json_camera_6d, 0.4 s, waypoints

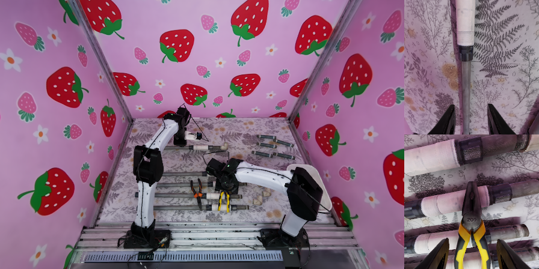R 118 267 851, 5 51 86, 98 14 -14, 59. L -117 47 987, 0 47 88, 1 88 -47, 38. Camera 894, -2 -64 -77
{"right": {"position": [0.118, 0.267, 0.851], "rotation": [0.194, -0.846, 0.497, 0.980, 0.144, -0.138], "gripper": 0.059}, "left": {"position": [-0.117, 0.047, 0.987], "rotation": [1.000, -0.011, 0.003, 0.012, 0.884, -0.467], "gripper": 0.038}}

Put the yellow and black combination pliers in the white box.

{"right": {"position": [0.118, 0.267, 0.851], "rotation": [0.194, -0.846, 0.497, 0.980, 0.144, -0.138], "gripper": 0.058}, "left": {"position": [-0.116, 0.052, 0.987], "rotation": [1.000, 0.002, 0.004, 0.001, 0.872, -0.490], "gripper": 0.037}}
